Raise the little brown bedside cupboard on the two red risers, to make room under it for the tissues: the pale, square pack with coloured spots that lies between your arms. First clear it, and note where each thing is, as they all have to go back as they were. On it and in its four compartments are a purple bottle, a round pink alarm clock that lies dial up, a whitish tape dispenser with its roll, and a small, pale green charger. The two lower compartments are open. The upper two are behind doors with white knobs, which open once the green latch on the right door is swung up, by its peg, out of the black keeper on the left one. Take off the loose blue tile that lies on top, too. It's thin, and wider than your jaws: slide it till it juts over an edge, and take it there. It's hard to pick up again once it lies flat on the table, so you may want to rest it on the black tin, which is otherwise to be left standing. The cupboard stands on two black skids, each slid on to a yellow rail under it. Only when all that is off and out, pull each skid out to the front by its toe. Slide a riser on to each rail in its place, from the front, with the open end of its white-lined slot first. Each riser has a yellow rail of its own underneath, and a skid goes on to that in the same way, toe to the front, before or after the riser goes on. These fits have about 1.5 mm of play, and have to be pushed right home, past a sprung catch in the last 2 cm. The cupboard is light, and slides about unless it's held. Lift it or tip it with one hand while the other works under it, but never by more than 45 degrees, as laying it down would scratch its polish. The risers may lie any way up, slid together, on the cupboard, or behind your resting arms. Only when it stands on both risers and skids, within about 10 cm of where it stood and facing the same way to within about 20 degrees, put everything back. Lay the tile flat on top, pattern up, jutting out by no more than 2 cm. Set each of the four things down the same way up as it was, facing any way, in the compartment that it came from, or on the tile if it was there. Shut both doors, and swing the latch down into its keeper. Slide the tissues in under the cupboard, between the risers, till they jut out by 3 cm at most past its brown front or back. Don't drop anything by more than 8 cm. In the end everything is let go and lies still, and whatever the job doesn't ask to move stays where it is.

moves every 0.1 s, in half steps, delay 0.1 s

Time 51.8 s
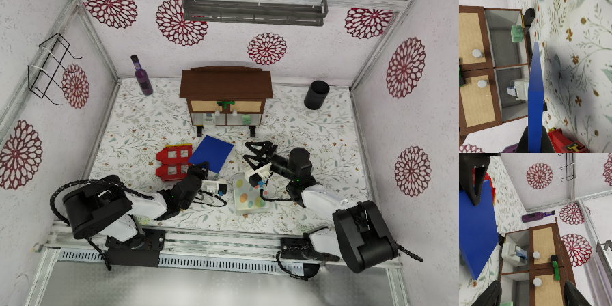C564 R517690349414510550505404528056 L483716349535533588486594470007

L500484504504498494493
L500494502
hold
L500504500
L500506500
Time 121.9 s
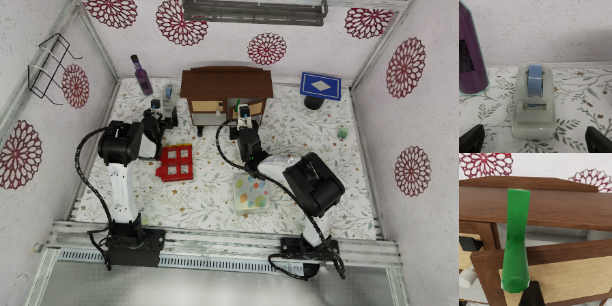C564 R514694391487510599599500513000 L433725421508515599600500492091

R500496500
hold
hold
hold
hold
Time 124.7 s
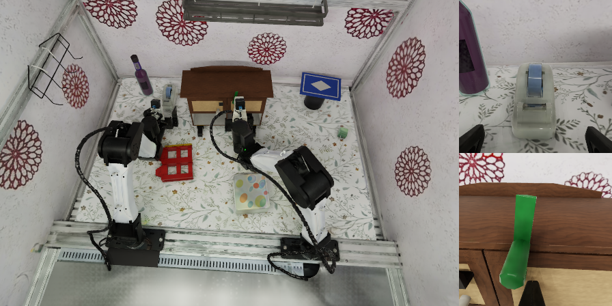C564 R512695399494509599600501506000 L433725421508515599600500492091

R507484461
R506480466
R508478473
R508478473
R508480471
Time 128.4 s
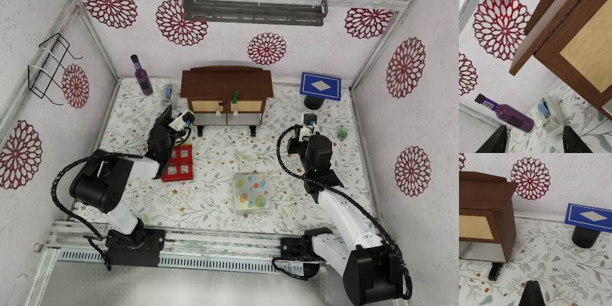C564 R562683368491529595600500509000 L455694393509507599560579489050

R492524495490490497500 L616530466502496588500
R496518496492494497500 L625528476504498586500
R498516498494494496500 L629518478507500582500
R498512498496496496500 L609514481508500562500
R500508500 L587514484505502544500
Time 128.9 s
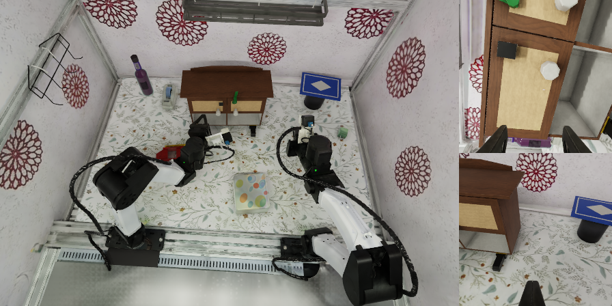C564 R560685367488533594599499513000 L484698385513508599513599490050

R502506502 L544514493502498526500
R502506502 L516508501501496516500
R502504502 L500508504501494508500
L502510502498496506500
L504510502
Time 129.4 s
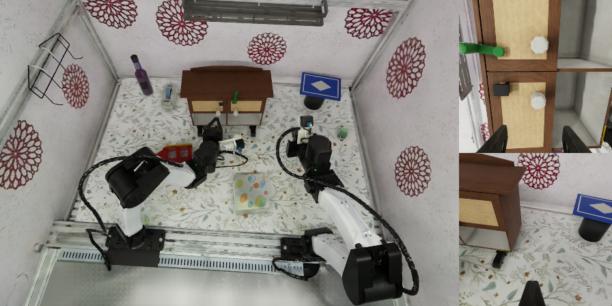C564 R560687367487534593599499514000 L492699383513507599499600493050

L504508502
L504508504
L502506502
hold
hold
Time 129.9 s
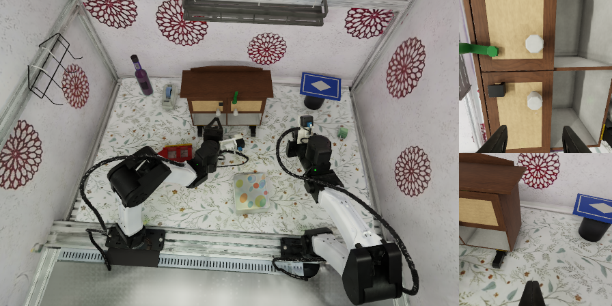C564 R560687367487535593599499514000 L492700384512508599498600492050

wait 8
L500498506
L503500512
L506500528502502500500
L511504539
L506506554
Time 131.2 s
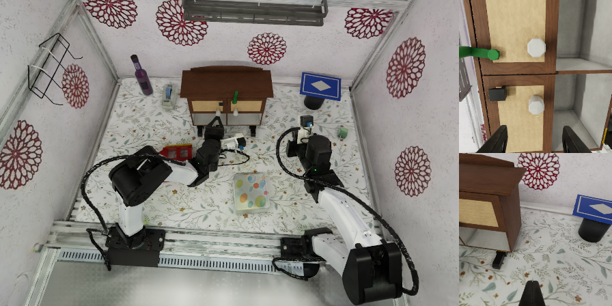C564 R560686367487534593599499514000 L493700386511508599498600492050

L500502560502500500500
L501502550
L503504540
L503506522
L503506512
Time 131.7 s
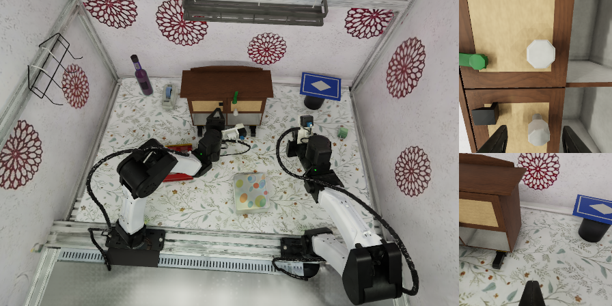C564 R560686367487534593599499514000 L493700395510506599499600494050

L502506506500504500495
L500506504500504500495
L500504504500504500495
L500502504500504500495
L498500504500502500495
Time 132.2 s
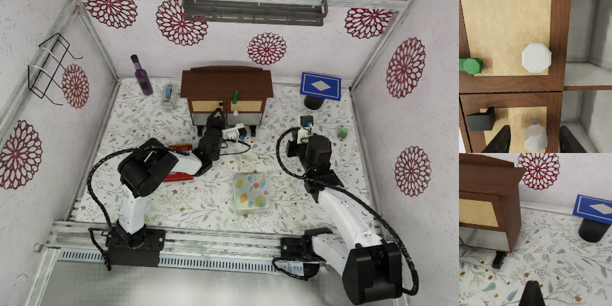C564 R560686367487534593599499514000 L494700396511507599499600493044

L498500502500502500495
L500500500500500500495
L500500500500500500495
L500500500500500500495
L500500500500500500495
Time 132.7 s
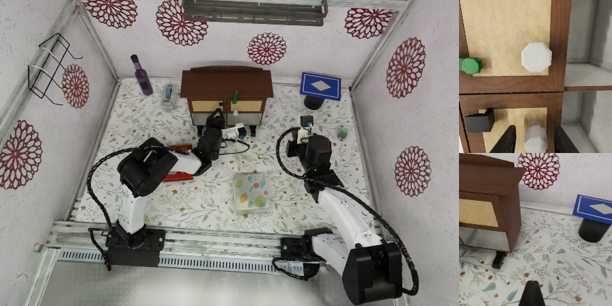C564 R560686367487534593599499514000 L494700396512507599498600493034

L500500500500500500495
L500500500500500500495
L500500500500500500495
L500500500500500500495
L500500500500500500495
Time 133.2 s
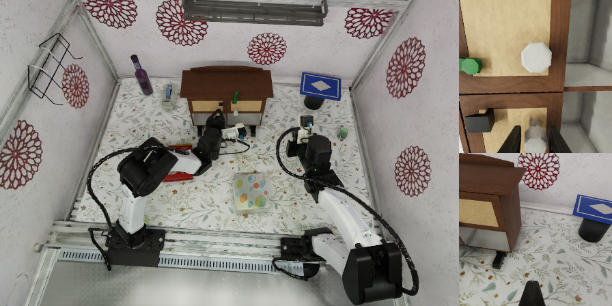C564 R560686367487534593599499514000 L494700396512507599498600493025

L500500500500500500495
L500500500500500500495
L500500500500500500495
L500498500502500500495
L500498500502500500495
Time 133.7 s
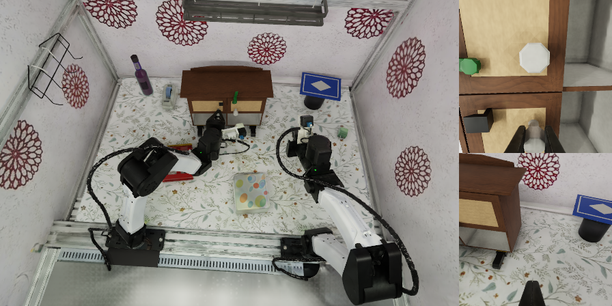C564 R560686367487534593599499514000 L494701396512507599498600493019

L500498500502500500495
L499496490502506498509
L501492478504510498500
L495492458504518498500
L492492440502524498500
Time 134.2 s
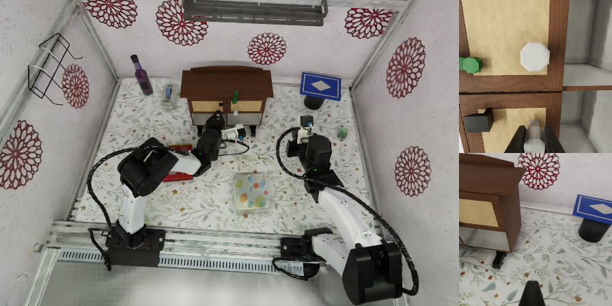C564 R560686367487534593599499514000 L494701396513506599499600494019

L483494431500528500500
L479494431500528500500
L474494436500528500500
L470494440500528502500
L464494442500528502500
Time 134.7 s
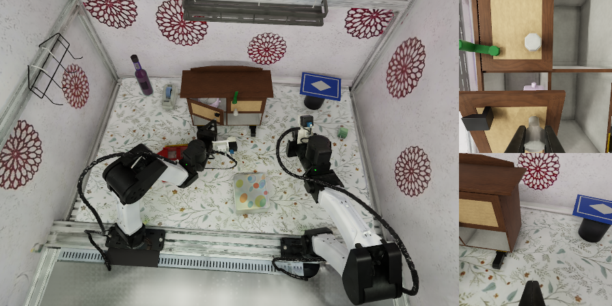C564 R560686367487534593599499514000 L489701384529505595498600495018

L460496444500528502500
L457496449500530500500
L455498453500530500500
L451498459498530500500
L451500461498530500500
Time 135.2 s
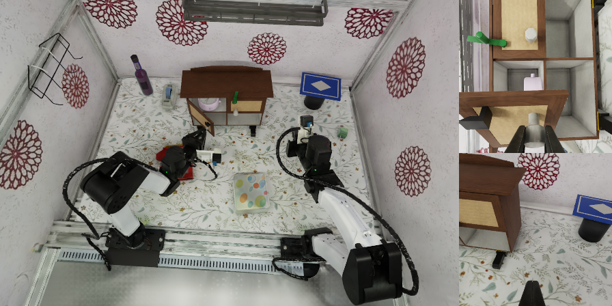C564 R560686367487534593599499514000 L480701375546506589496600495018

L448500467498530502500
L446500469498530502500
L444500476498530502500
L445502480498530500500
L447502487498530500500
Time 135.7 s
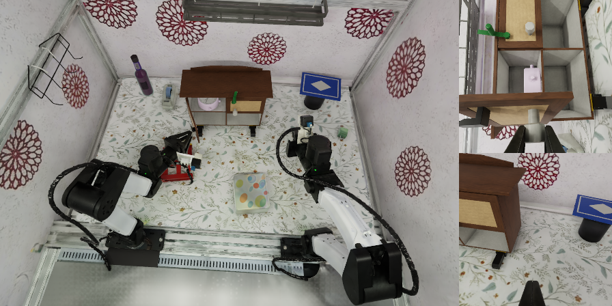C564 R560686367487534593599499514000 L468701372558507581495600495019

L449502489498530500500
L450502499498528500500
L451500509498526500500
L457498519498520500500
L459498523498510500500
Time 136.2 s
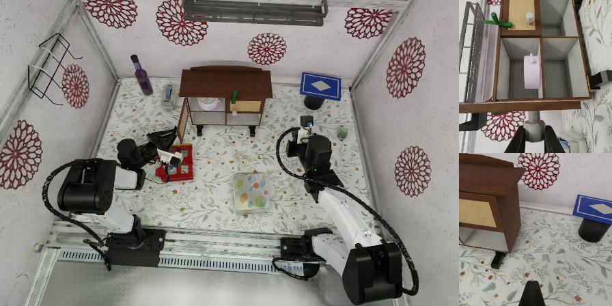C564 R560686367487534593599499514000 L453701374568506573495600496018

L479498513
L492500507
L498500502498500500527
L498500502498500500527
L498500502498500500515
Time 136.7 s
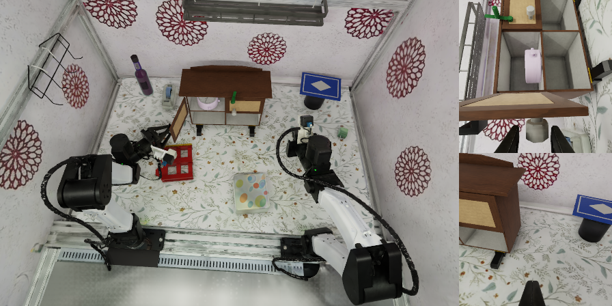C564 R560686367487534593599499514000 L449700376570506571494600497030

hold
hold
L502504498
L499504490496504498500
L495502482496506500500
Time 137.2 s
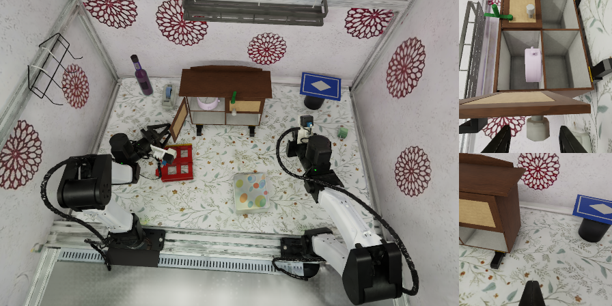C564 R560686367487534593599499514000 L449700377570507571494600496045

L486500473
L484498469
L486502465
L490508467
L494508470
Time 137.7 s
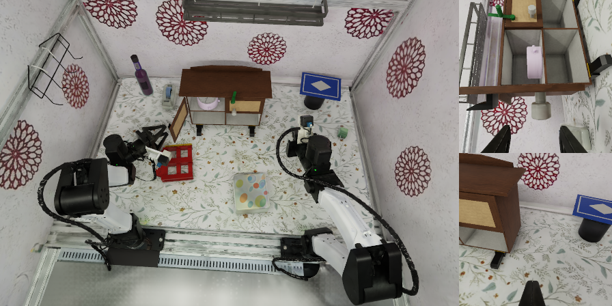C564 R560686367487534593599499514000 L445699374571507570494600497045

L494506474
L492504476498500498500
L491504479
L491504479498498500500
L495502482
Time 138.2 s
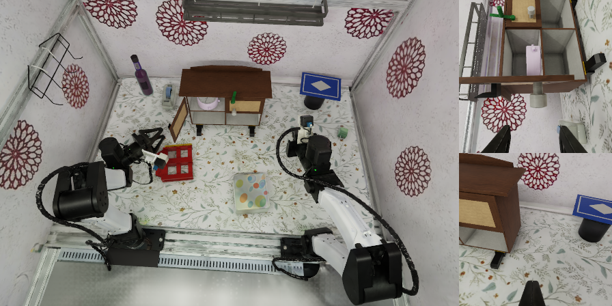C564 R560686367487534593599499514000 L442699372570507571494600496045

L499504486
L503508488
L503510488
L503510488
L503508490
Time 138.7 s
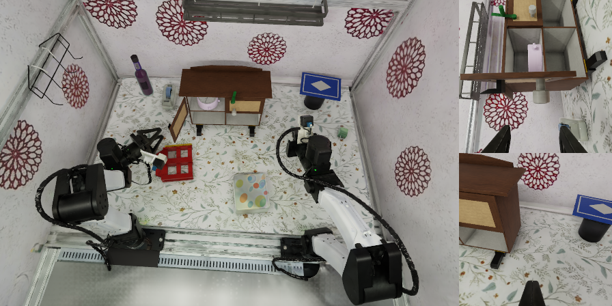C564 R560686367487534593599499514000 L442699371570507571494600497045

L503506492
L502502494
L502502496
hold
hold
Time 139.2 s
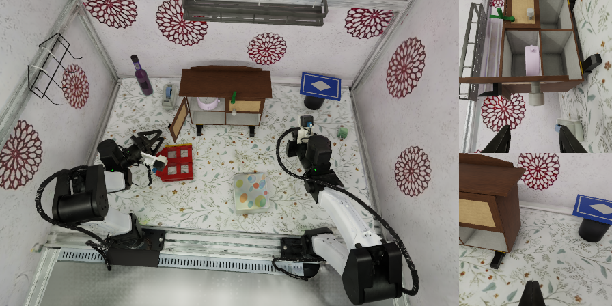C564 R560686367487534593599499514000 L442700370570507571494600495045

hold
R492494507502508502540
R485488513506514504540
R444488526510518505540
R408482534514518507540
R375480542516518507540
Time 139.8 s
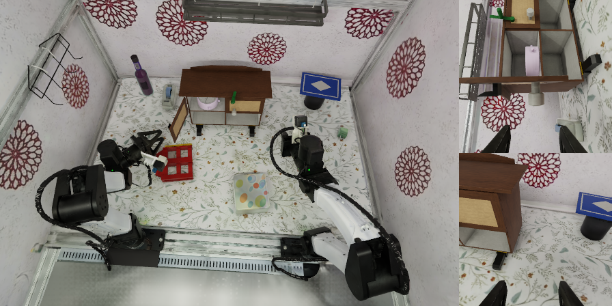C564 R554689368489535593599498512057 L442700369570507571494600495045

R367470547521518509528
R365466547521520509512
R365470545521520509500
R363474545519518509500
R361478543517518509500
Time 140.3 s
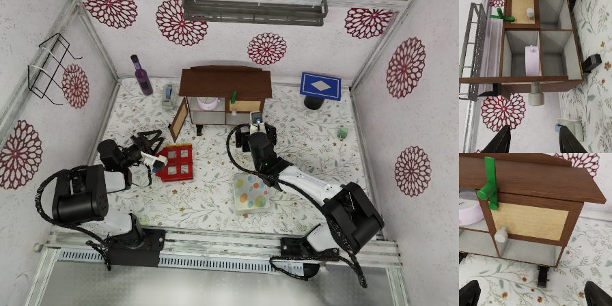C564 R525692375490532594599496512093 L442700369570507571494600495045

R363482543516516507500
R363484543516516507500
R376490562523518509500
R389498581529520510500
R423512583525520508500
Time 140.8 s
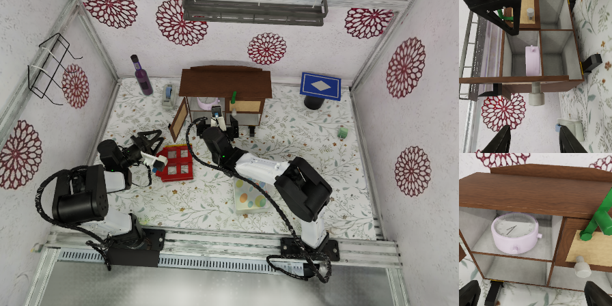C564 R491693386494522597600498507093 L442700369570507571494600496045

R449520572520516505500
R479504539514512503500
R491484519512508503500
R498476506508506503500
R498478504506504504500
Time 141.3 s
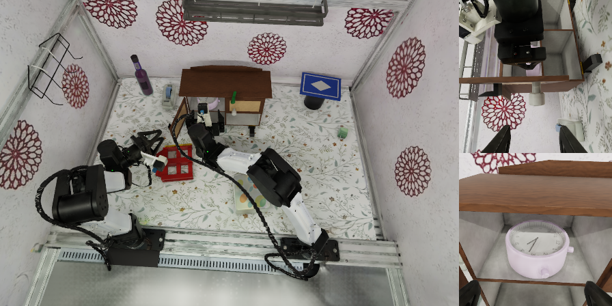C564 R482699396499514599600499501093 L442700369570507571494600496045

R498482504504504502500
R498486502
R498488502
hold
hold
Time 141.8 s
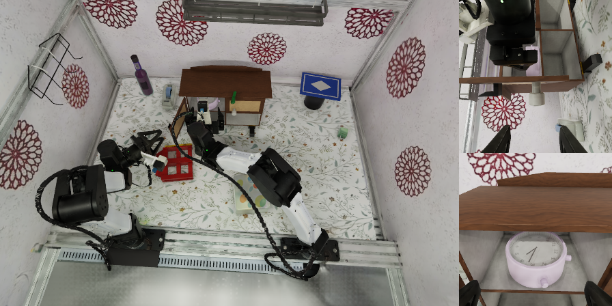C564 R482696397501512599600501499093 L442700369570507571494600496045

R498506500
R498506500
R498506500
R498506500
R500504500
hold
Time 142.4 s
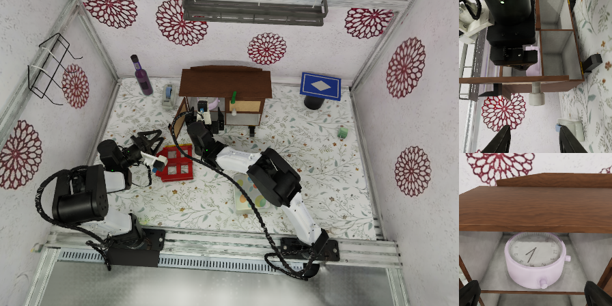C564 R482696397501512599600500498093 L442700369570507571494600496045

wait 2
R500502506
R501504514
R500506526
R500508536
R503510544
R505512546
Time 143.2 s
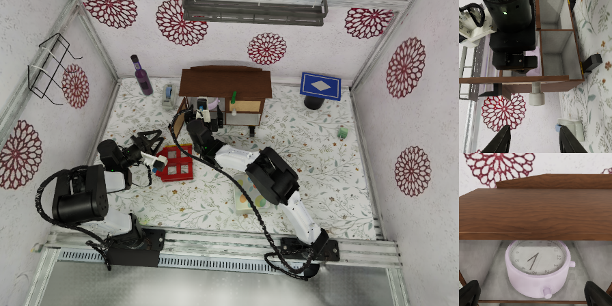C564 R481696401502511599600501498093 L442700369570507571494600496045

R503512544
R501512544
R499514542496498498500
R499514542
R500514536496498496500
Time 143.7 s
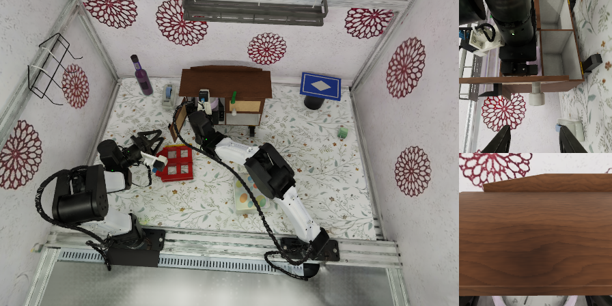C564 R482697409503511599600502497093 L442700369570507571494600496045

R500514530494498496500
R501512518496498496500
R501510508
R500510502
R500510502
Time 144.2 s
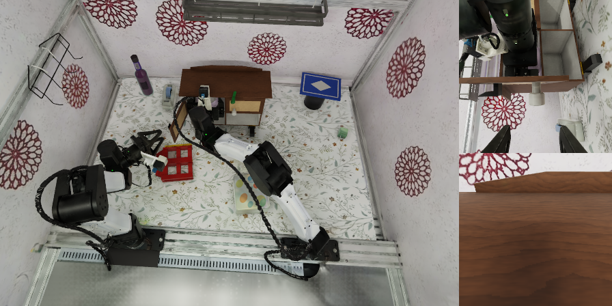C564 R482698414503512599600501496093 L442700369570507571494600496045

R500510502
R500510502
R500510502
R502508502
R502508502
R502506502
R500506500
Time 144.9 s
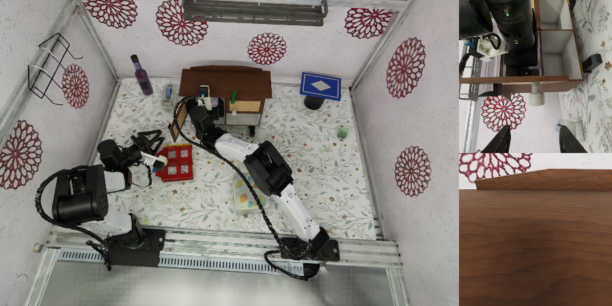C564 R482698414502512599600501498093 L442700369570507571494600496045

hold
hold
hold
R500498498500500500477
R500498500500500500477
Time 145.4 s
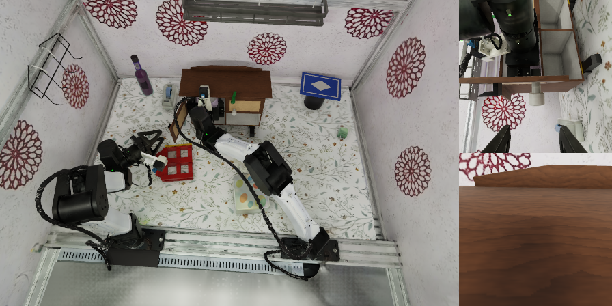C564 R482699414502513599600500498089 L442700369570507571494600496045

R500498500500500500487
R500498500500500502490
R500500498500500502490
R500500498500500500490
R500498500
R500496500
R500488498
R500482498
R500478498
R500476500
R500476500
R500476498
R502476498
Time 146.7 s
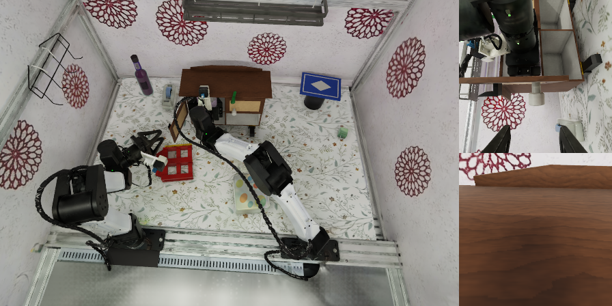C564 R482699414502513599600500498082 L442700369570507571494600496045

R502476498
R502476498
R502478498
R500478498
R500480500
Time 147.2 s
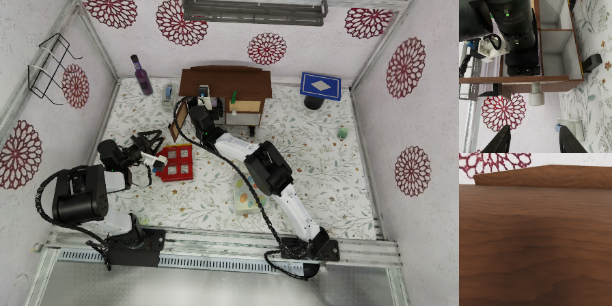C564 R482699414503514599600499498082 L442700369570507571494600496045

R500480500
R498480500504500506490
R498482502504500506490
R498482502504500506490
R498482502504500506490
R498482500504500506490
R498484500504500506490
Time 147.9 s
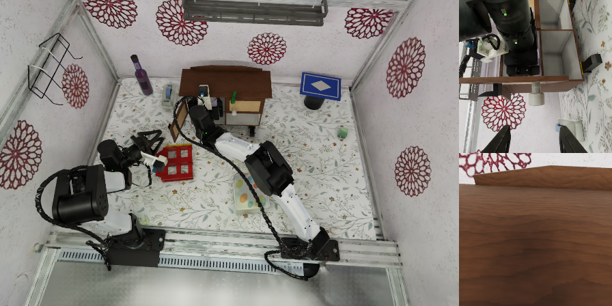C564 R482698414503515599600498498082 L442700369570507571494600496045

R500486500
R500488500
R500492500
R500496500
R500500500
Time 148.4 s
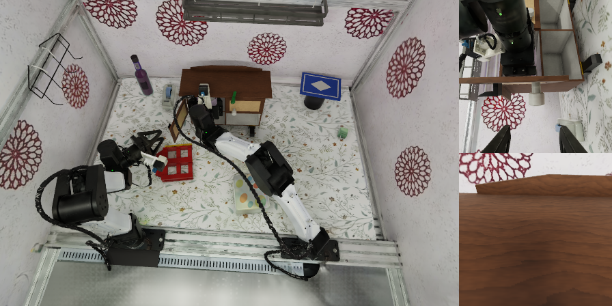C564 R482697414502513599600500498082 L442700369570507571494600496045

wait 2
R500504500
R500504500
R500504500
R501502490
R503498480500502500490
R503498454
R506498431502504502490
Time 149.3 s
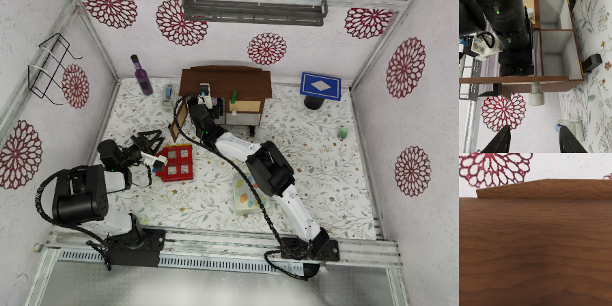C564 R483695413503513599600501497082 L442700369570507571494600496045

R502502410
R495502400
R503502400500506500490
R516500403500508500490
R548494409498514500490
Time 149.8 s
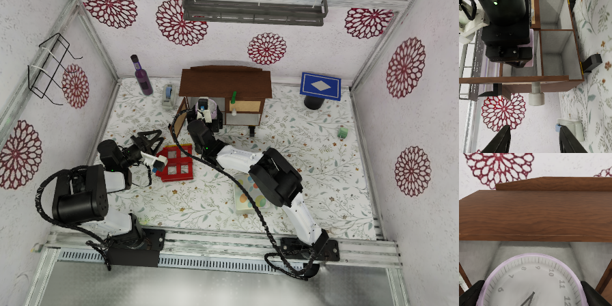C564 R483694396501513599600501498082 L442700369570507571494600496045

R572488411498518498490
R605476417500522498490
R625470420500524496490
R636478437500526498490
R637488453500524498490
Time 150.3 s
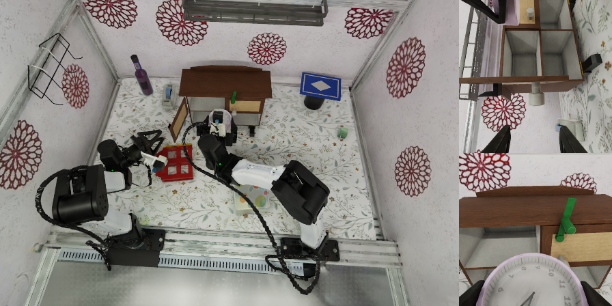C564 R499686378509512599600503491082 L442700369570507571494600496045

R637520487498524496490
R643546515498524494490
R645568539498524494490
R639578547497520492490
R636576551497516492490
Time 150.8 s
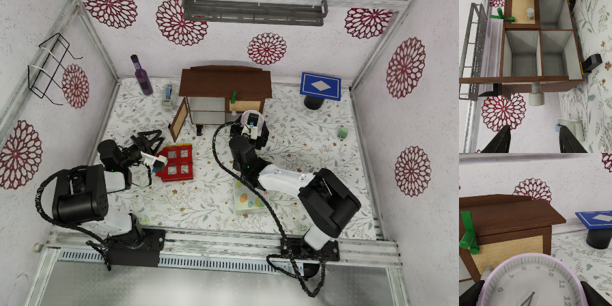C564 R528686378525510596596506474082 L442700369570507571494600496045

R632576553497514492490
R630588556495514490490
R628596554493514490490
R630596554491512491490
R630594552491512491490
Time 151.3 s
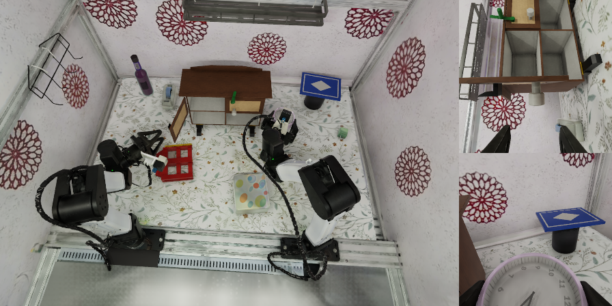C564 R559697389541508591591506459082 L442700369570507571494600496045

R632592551491514493490
R632592551491514493490
R626586554492514495490
R624580552494514494490
R595576540494510494490
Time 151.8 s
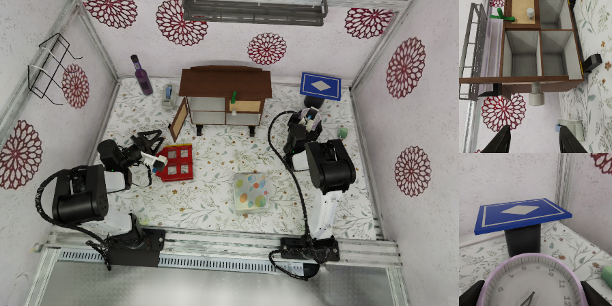C564 R590710399555510583583504445082 L442700369570507571494600496045

R570576529492508497490
R533574514492502497490
R509570507492500497490
R498574500490498497490
R496578498488498497490
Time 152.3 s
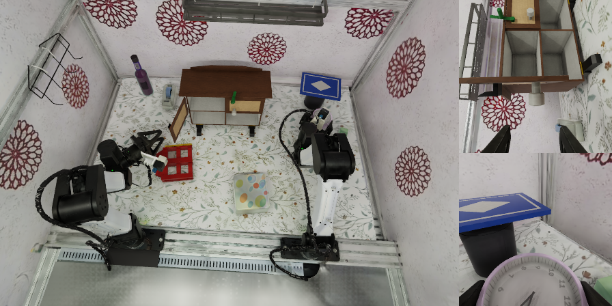C564 R602718404560509579579504439082 L442700369570507571494600496045

R498574496488498497490
R498568496490498497490
R496560496490498497490
R496554498490498497490
R498548496490498497490
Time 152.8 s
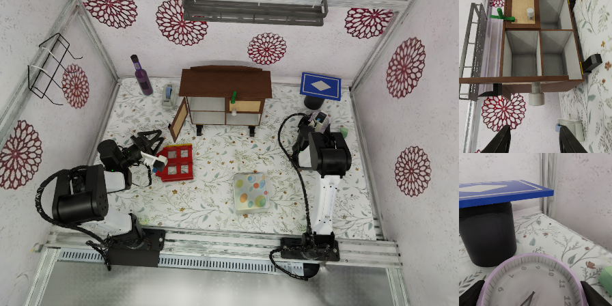C564 R602724404560509579580503440082 L442700369570507571494600496045

R498546496490498499490
R498548494490498499514
R498548494488500497513
R498548494488500497510
R497550492486500497500
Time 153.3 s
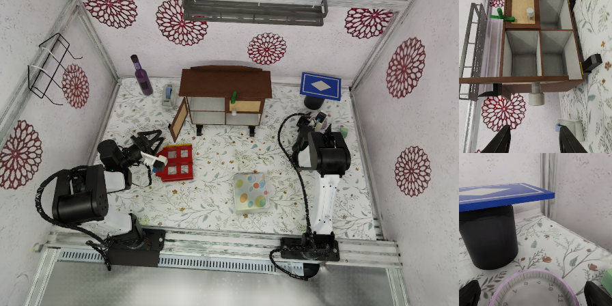C564 R602724404560508580580504440093 L442700369570507571494600496045

R497540492488500499500
R498522494492500499500
R498510496
R498508496
R498508496
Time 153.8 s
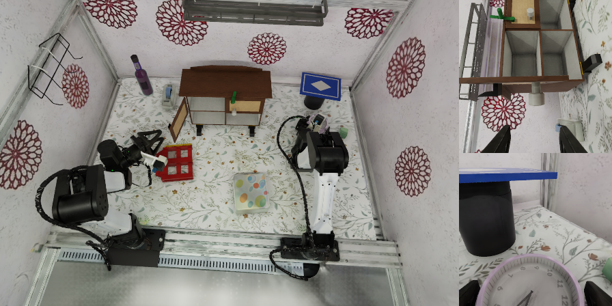C564 R602728404560511580580500440093 L442700369570507571494600496045

R498508496
R500508496
R500506496
R502504498
hold
